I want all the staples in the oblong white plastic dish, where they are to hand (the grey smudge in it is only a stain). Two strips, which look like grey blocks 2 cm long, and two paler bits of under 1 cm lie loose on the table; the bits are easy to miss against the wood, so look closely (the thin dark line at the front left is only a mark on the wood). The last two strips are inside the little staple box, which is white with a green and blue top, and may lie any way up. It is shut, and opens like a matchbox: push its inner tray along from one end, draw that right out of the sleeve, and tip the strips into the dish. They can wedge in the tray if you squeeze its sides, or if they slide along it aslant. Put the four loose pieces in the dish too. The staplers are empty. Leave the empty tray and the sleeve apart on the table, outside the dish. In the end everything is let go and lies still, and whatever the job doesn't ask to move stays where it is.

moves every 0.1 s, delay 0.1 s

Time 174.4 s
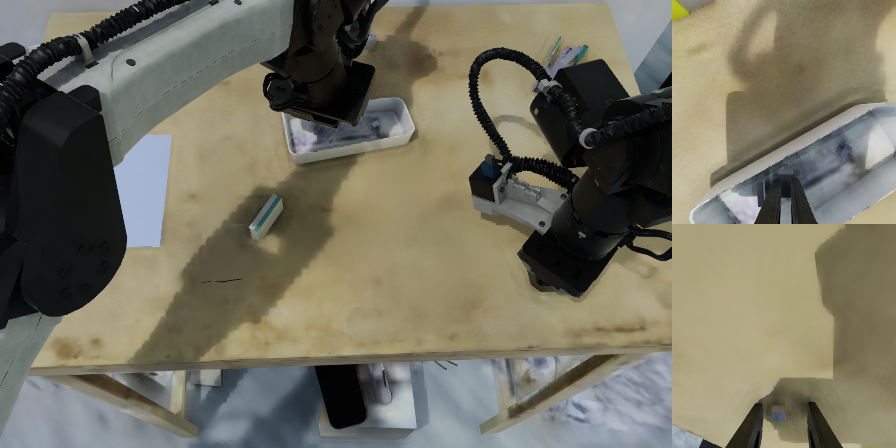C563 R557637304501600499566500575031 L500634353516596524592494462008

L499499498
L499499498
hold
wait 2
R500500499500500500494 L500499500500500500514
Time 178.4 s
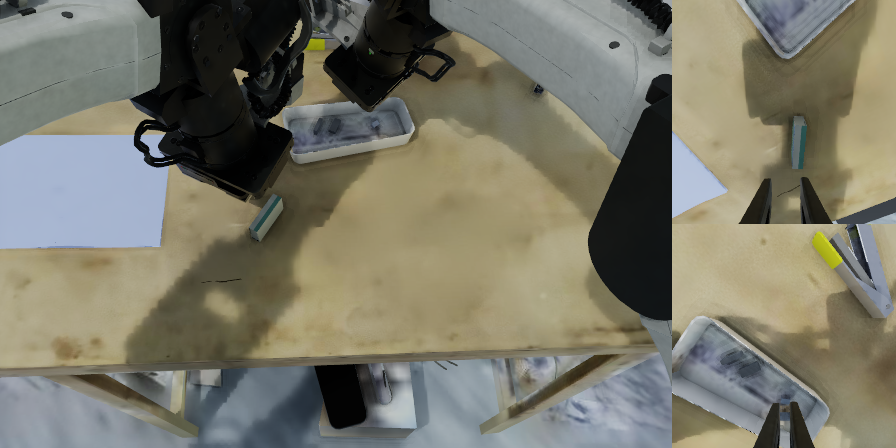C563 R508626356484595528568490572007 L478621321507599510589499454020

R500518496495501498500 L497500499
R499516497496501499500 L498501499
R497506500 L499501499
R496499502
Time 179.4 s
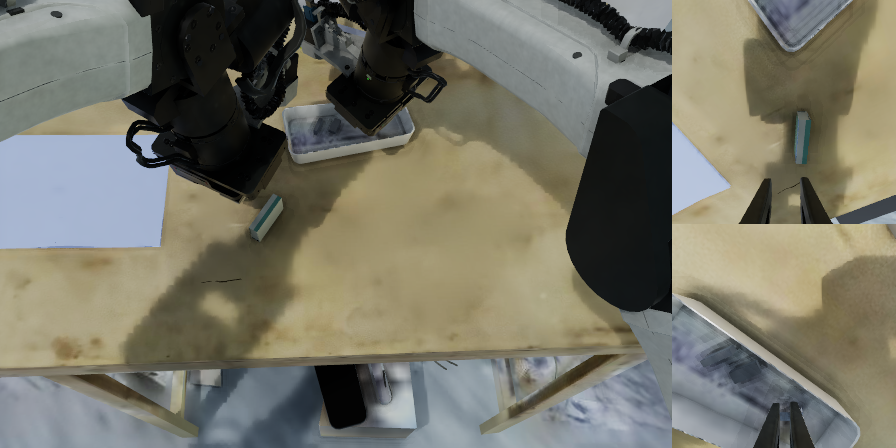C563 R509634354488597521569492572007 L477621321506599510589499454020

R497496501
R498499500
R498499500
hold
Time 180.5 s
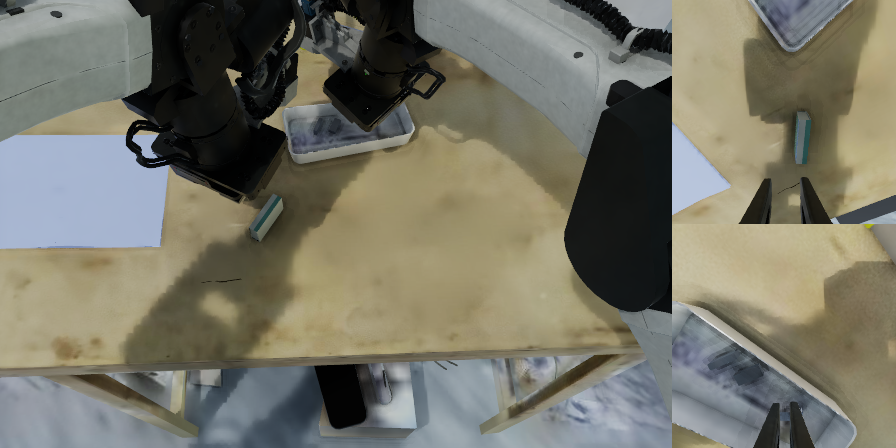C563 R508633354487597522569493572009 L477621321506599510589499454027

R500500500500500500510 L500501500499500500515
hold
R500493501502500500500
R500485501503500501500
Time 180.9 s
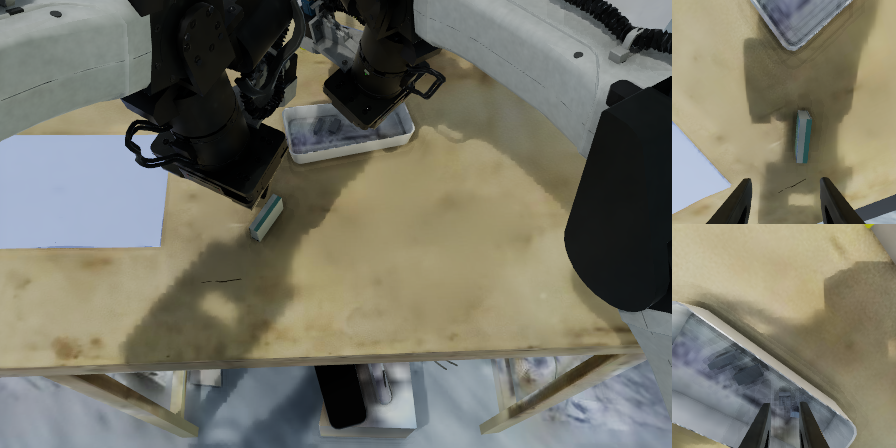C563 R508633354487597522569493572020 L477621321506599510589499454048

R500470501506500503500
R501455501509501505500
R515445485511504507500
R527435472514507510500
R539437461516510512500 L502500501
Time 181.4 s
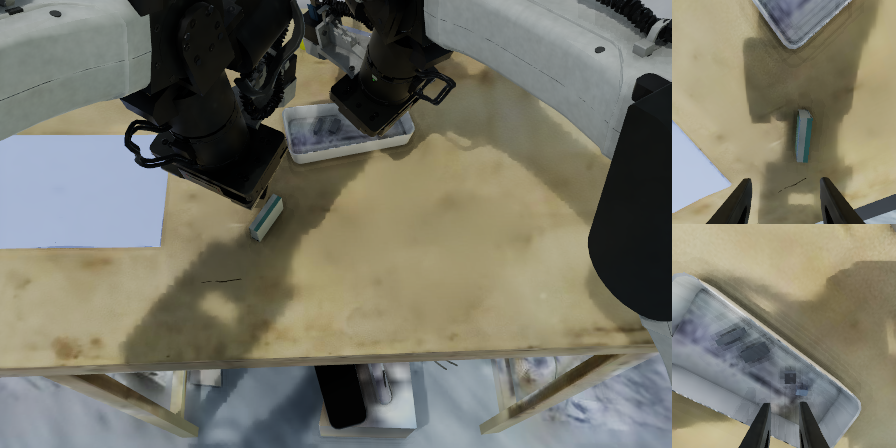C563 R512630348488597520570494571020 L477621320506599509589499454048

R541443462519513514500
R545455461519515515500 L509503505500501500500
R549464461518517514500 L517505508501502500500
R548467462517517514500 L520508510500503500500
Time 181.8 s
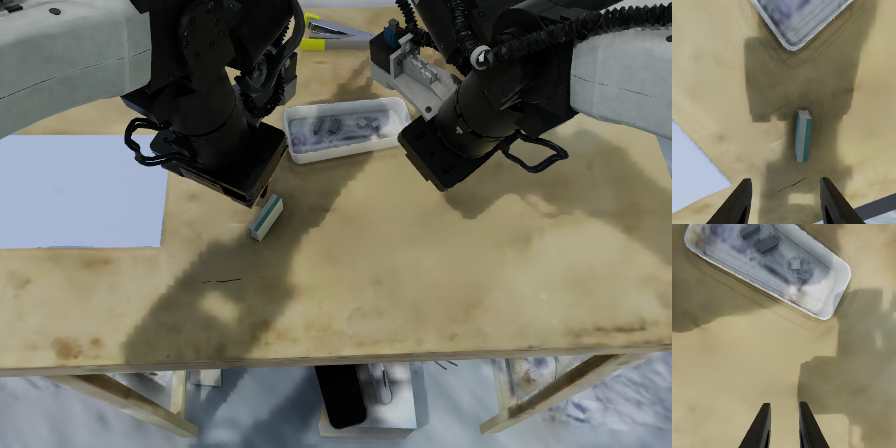C563 R529619324484594529579494561020 L478620322507599510589499454048

R546467463517517514500 L520512507499503500500
R542469467516517513500 L515511502
R539473468514516511500 L510508499
R532478474512514510500 L506505499
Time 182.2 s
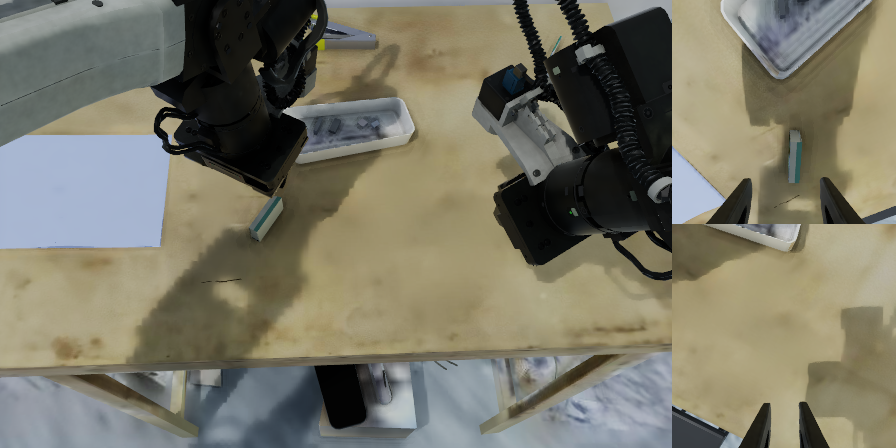C563 R544612308481589541588497548020 L481622324507599510588499452048

R529483477510512508500 L505505499
R523488482508510506500 L505505499
R520491484506508504500 L505506498
R513495489504506503500 L505505499
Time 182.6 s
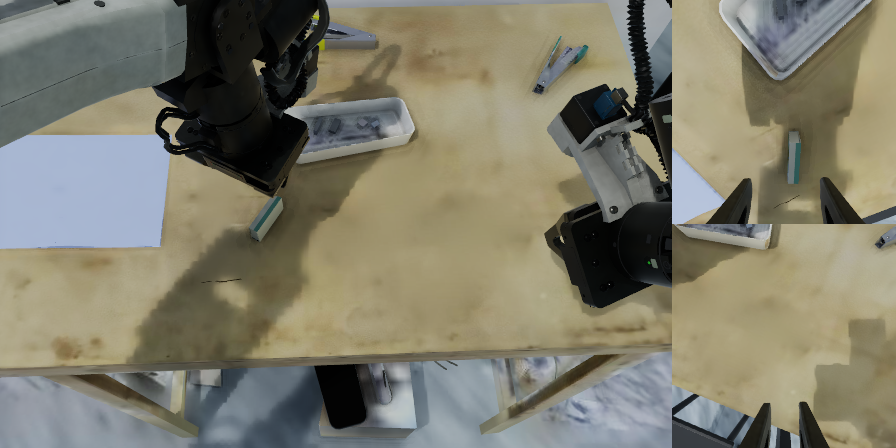C563 R550608302480585549592499539020 L482622324507599510588499452048

R510497494503504502500 L504503499
R507499497503503501500 L502501500
R506499498503502501500
R506498498503502501500
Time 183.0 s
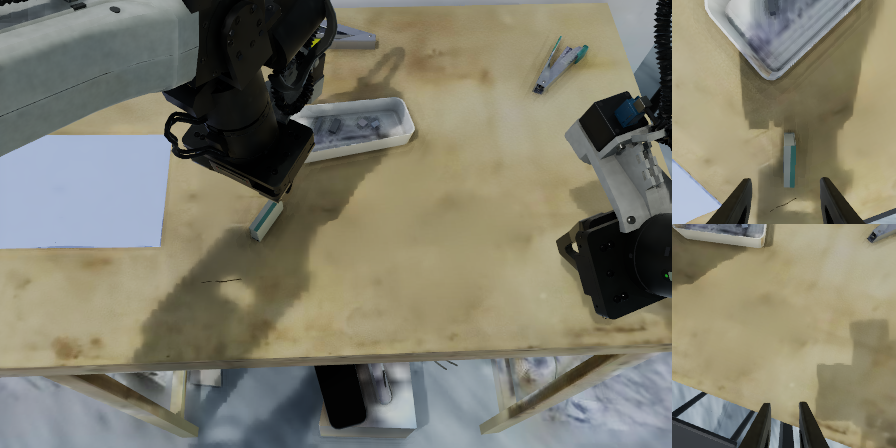C563 R552608301480585549593500537020 L482623324506599509587499451048

R505497499503502501500
R504496500503502501500
R502497501
R501499501
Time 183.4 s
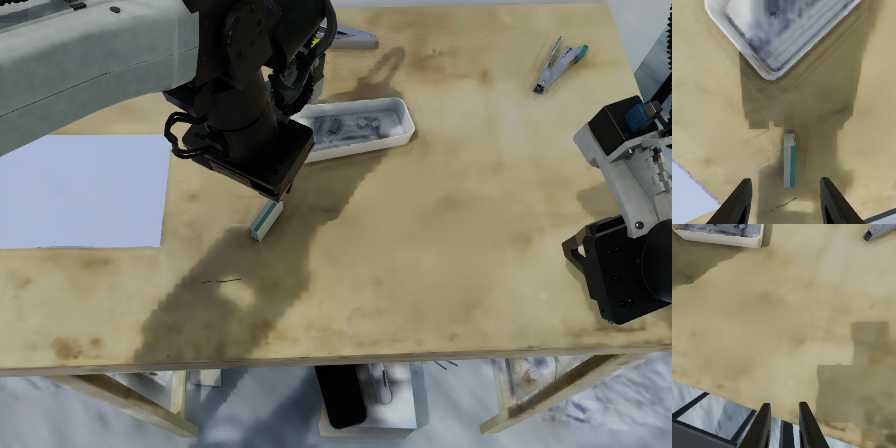C563 R553607300480584551593500536020 L482623324506599509587499451048

R501499502
R500499503
R500498503
R499498503
R499498503
R499498503
R499498502
R499498502
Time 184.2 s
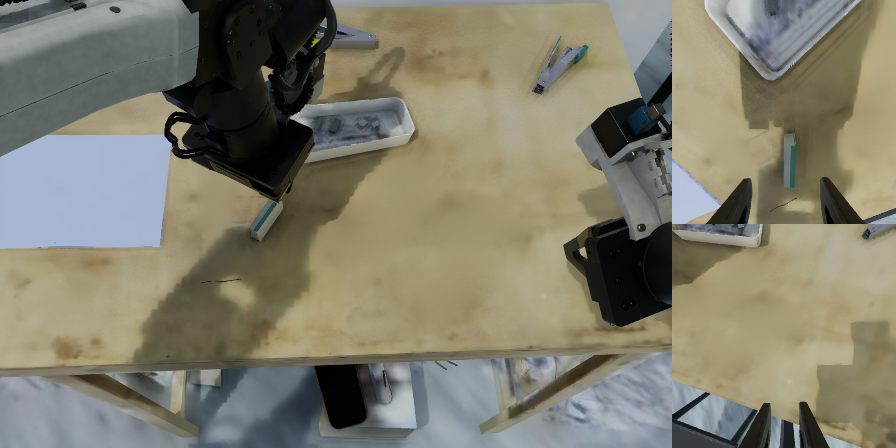C563 R553608300480584551594501535020 L482623324506599509587499451048

R499498502
hold
hold
hold
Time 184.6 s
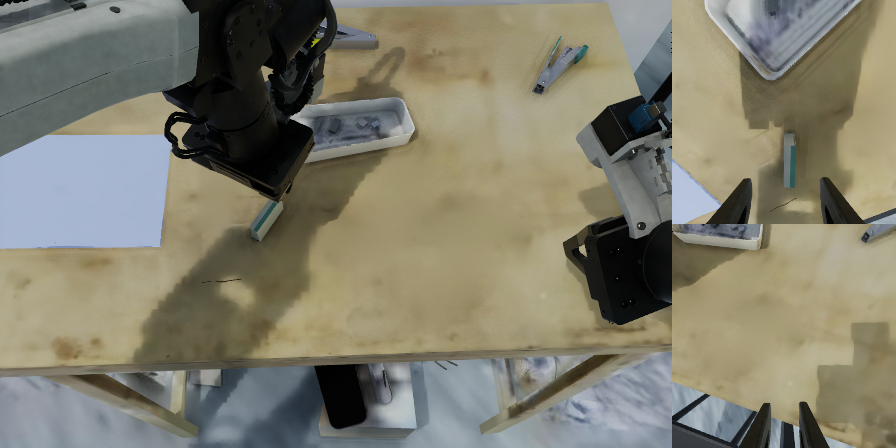C563 R553607300480583551594501535020 L483623324506599509587499451048

hold
L501505497498501501500
L503511494497501503500
L504516491495501504500
L505520489494502504500
L503520490494501504500
L502517491495501504500
L501515492496500503500
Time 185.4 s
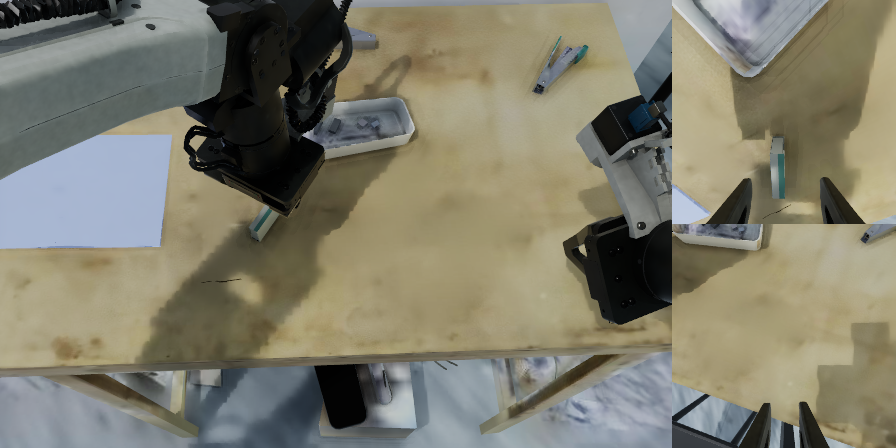C563 R553607300480583552594501535020 L484628322504600505586499449048

L501515493497500503500
L502513493497499502500
L503513493497499502500
L505512492498499502500
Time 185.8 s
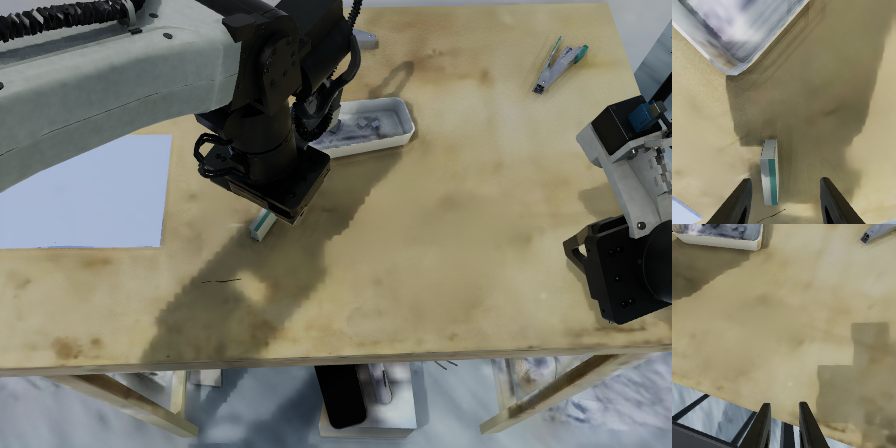C563 R553607300480583552594501535020 L486630320503600504586499449048

L506510492
L506508492
L506508493
L504506495
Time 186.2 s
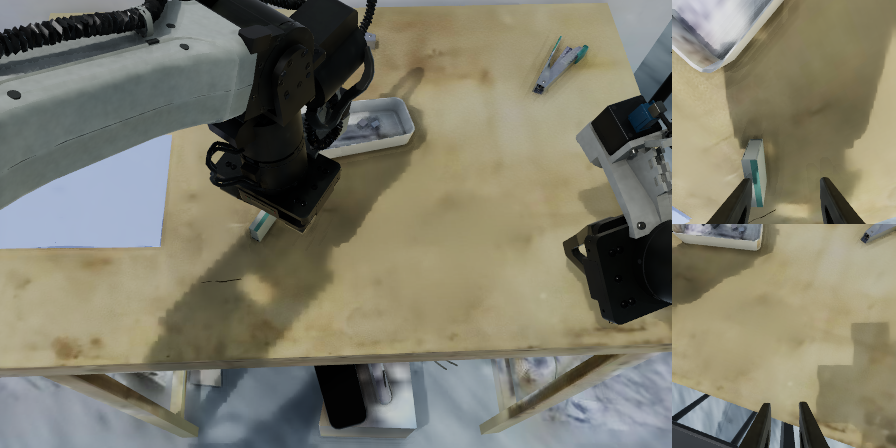C563 R553607300480583552594501535020 L488630318503600503586499449048

L503505497
L499503501500499500500
L496501504501499500500
L494499506502500499500
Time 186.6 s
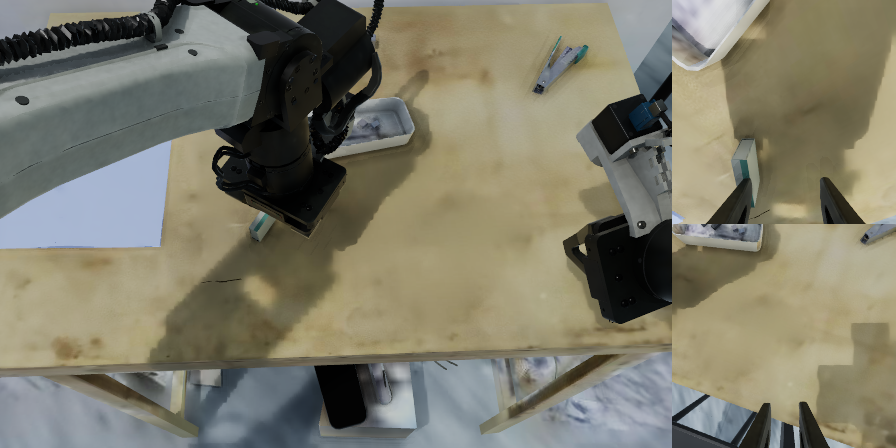C563 R553607300480583552594501535020 L489630317502600503586499449048

L492498507
L493498505
L493498504
L494498502
L495498501
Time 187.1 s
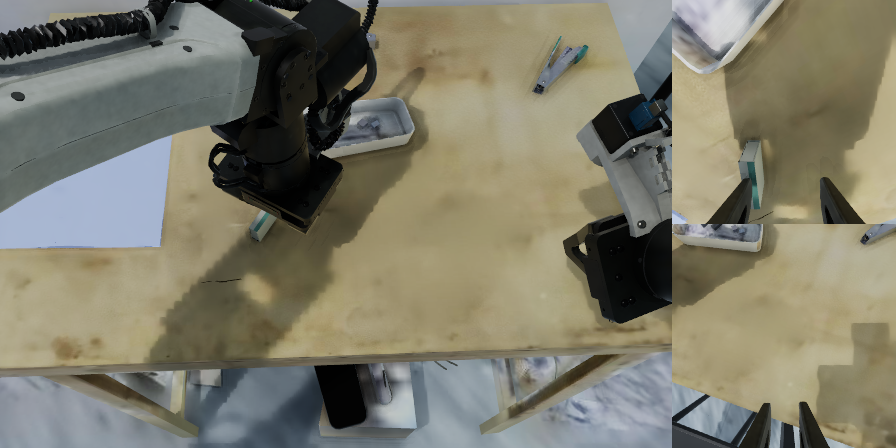C563 R553607300480583552594501535020 L488630318503600503586499450048

L495498501
L495498501
L496498501
L498497501
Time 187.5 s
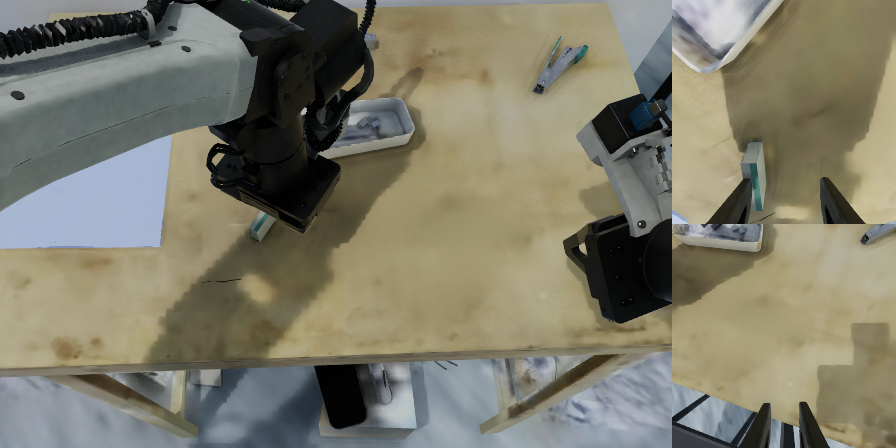C563 R553607300480583552594501535020 L488631319503600503586499449048

L498497501
L499497501
L499497501
L500497500
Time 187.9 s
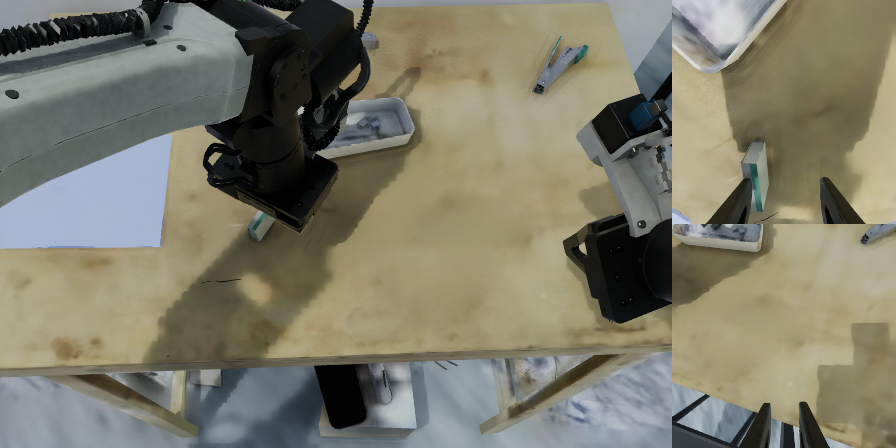C563 R553607300480583552594501535020 L487631319503600504586499449048

L501497500
L501498500
hold
hold
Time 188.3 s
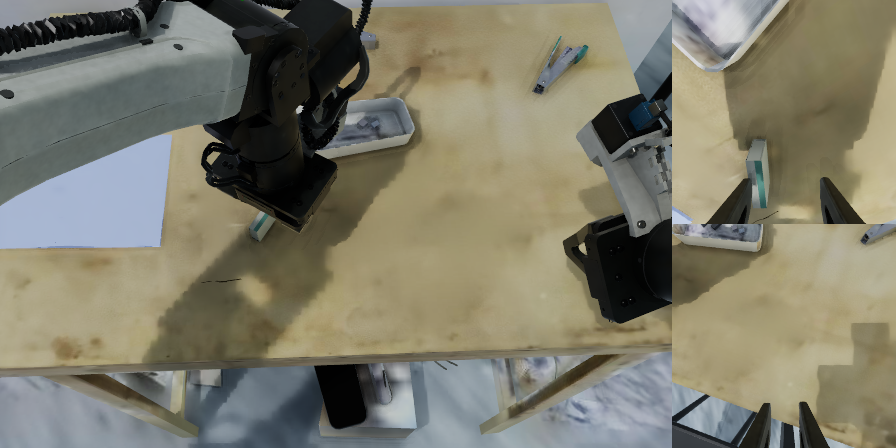C563 R553607300480583552594501535020 L487630319503600504586499449048

hold
L497499500499499501500
L493499501497498502500
L491501501496498503500
L489503500494497504500
L491507498495498504500
L493512497495499504500
L495516495495500504500
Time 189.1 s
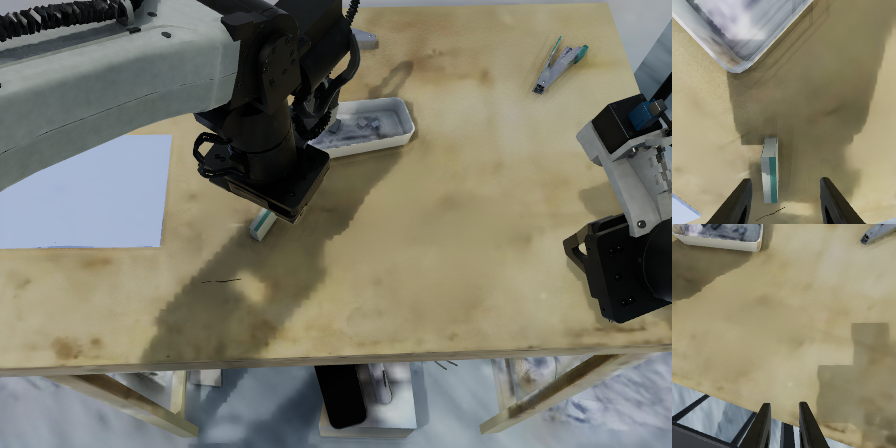C563 R553607300480583552594501535020 L485629320503600504587499451048

L496518495495500504500
L496517494495500504500
L496517495495500503500
L496517494495500504500
L496517494495500504500
L496517495495500504500
L496517495495499503500
L496513495496499503500
L497506496497500502500
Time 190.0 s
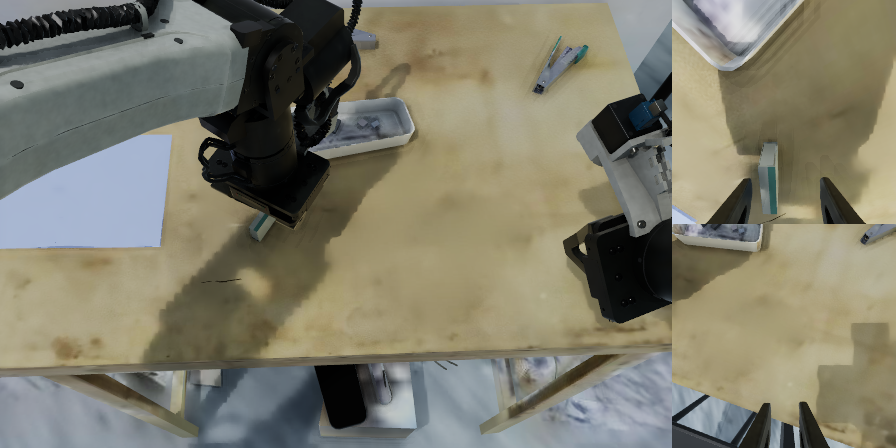C563 R553607300480583552594500535020 L485633319500600500587500451048

L498501498
L499500498
L499500498
hold
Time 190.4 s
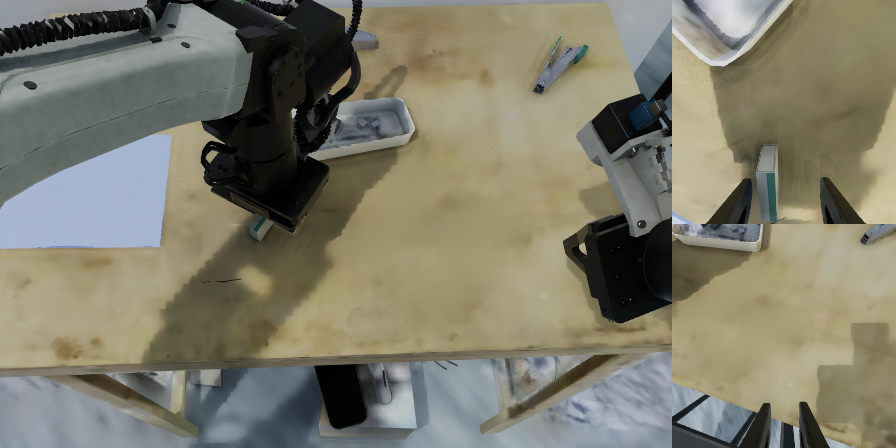C563 R553607300480583552594500535020 L484634319500600500587500451048

hold
hold
hold
L501499502
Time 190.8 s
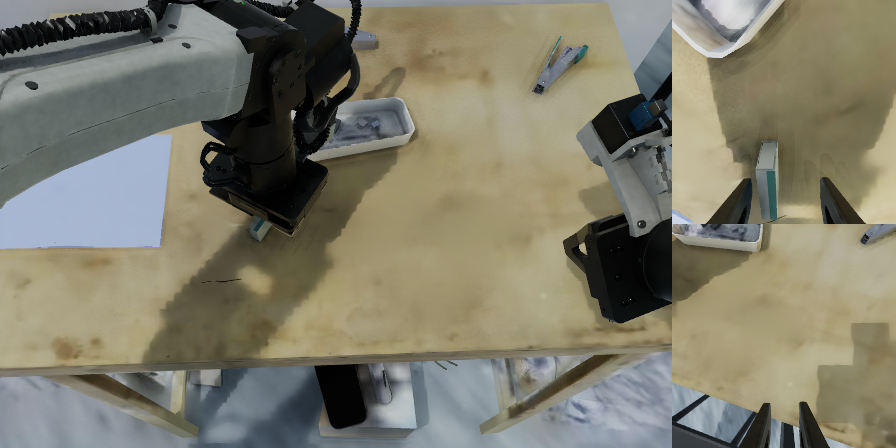C563 R553607300480583552594500535020 L484634318499600499587500451048

L501499502
L501498502
L501498502
L501498502
L501498502
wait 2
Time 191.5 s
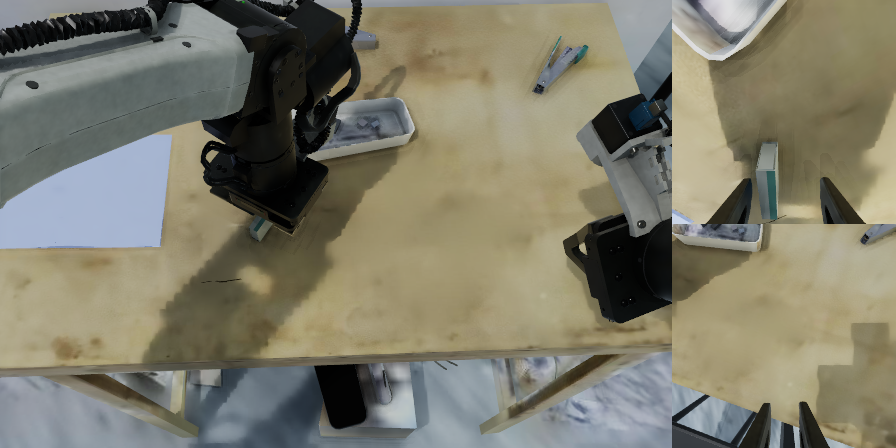C563 R553607300480583552594500535020 L484633319499600499587500451048

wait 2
L502500499
L504500497
L506500496
L508499496
L509498495
L510499494
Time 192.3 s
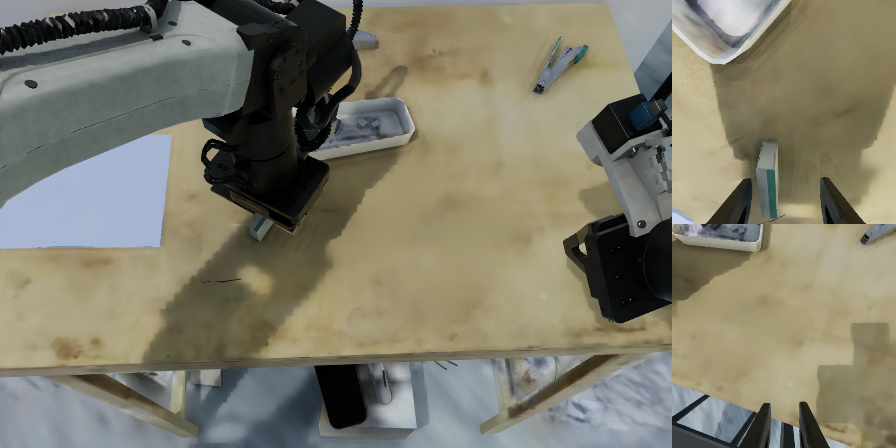C563 R553607300480583552594500535020 L485633319500600499587500451048

L510500492
L510501492
L511501493
L511501493
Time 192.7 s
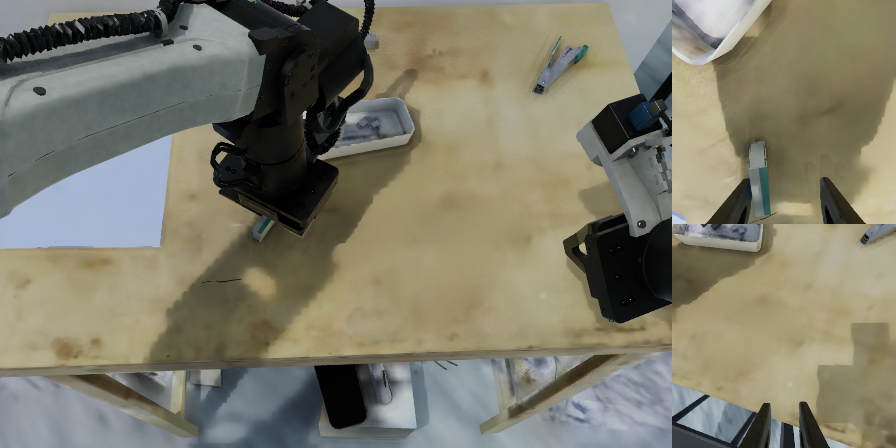C563 R553607300480583552594500535020 L487633318500600499587500450048

L511502493
L510502493
L508502494
L506501496
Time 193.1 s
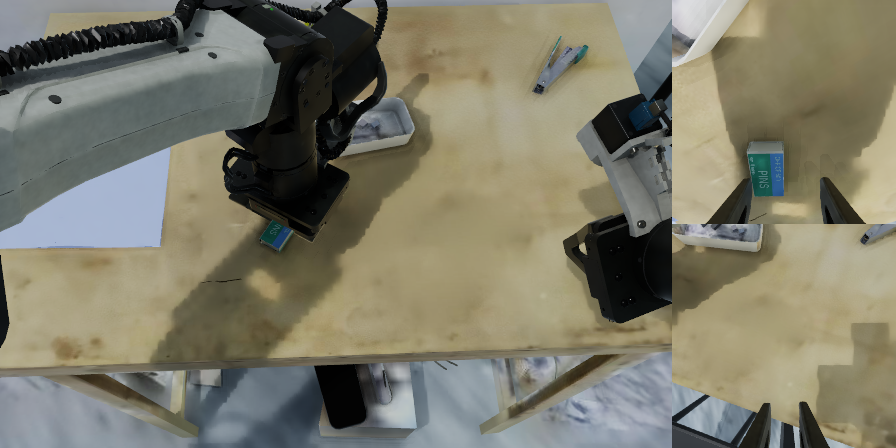C563 R553607300480583552594500535020 L489633316500600499587500450048

L504501497
L504501497
L503501497
L503501497
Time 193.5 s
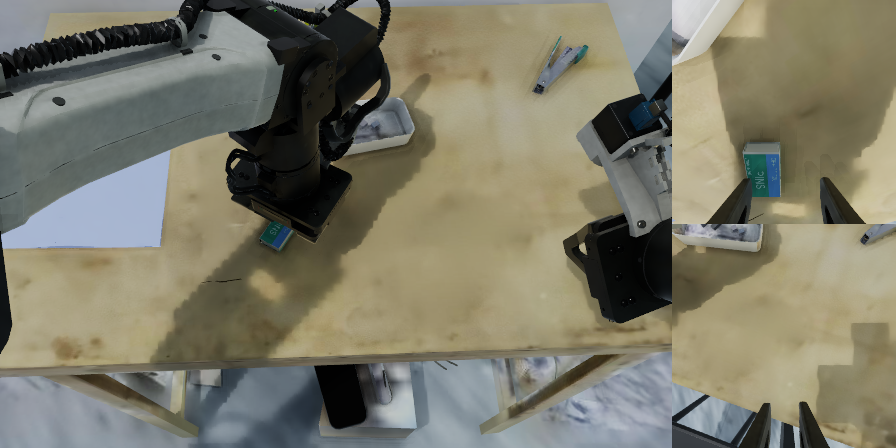C563 R553607300480583552594500535020 L490633316500600499587500450048

L503501497
L502501498
hold
hold
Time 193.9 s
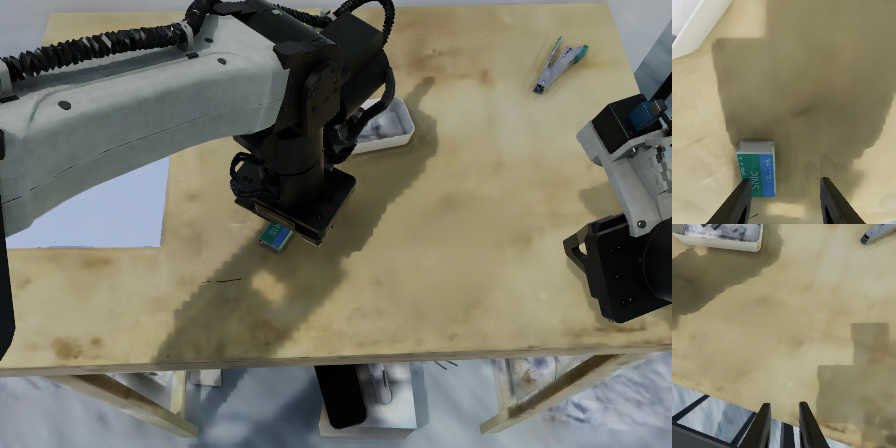C563 R553607300480583552594500535020 L490633316499600499587500451048

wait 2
L496499504501500499500
L492498507503501498500
L488501509503502498500
L485504510503503498500
L488505510503503498500
L491507508502503498500
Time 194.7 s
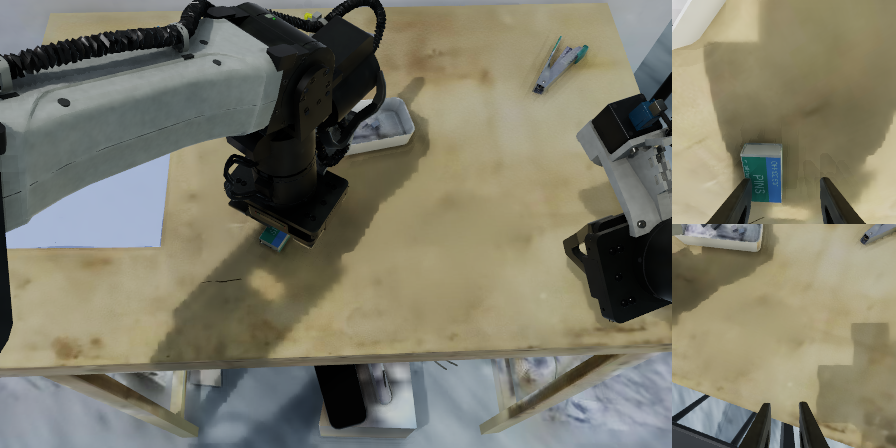C563 R553607300480583552594500535020 L489635316499600498587500450048

L492509507
L491511505501502500500
L491511505
L491511506
